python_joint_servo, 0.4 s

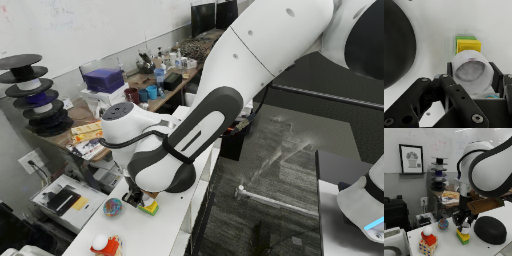R joints 21 45 0 -94 -1 139 22, 631 251 75, -1 0 -100, -1 100 0, 49. Camera 356 477 633, 33 -70 -63, -90 -43 0
arm.servo_j([0.374, 0.791, 0.001, -1.642, -0.025, 2.422, 0.381])
arm.gripper.move(0.049)

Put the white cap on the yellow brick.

arm.servo_j([0.376, 0.811, -0.001, -1.631, -0.026, 2.443, 0.384])
arm.gripper.move(0.033)
